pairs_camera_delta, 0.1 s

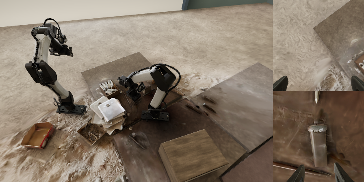R -17 69 1065, 7 59 80, 69 55 -47, 46. L -521 -264 995, 3 25 97, 100 6 -4, 94. Camera 887, 0 -66 -75

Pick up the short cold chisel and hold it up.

R: position x=+4 y=+16 z=+10 rotation rx=-1.5 ry=-1.7 rz=-1.7 grip=+1 | L: position x=+0 y=+0 z=+0
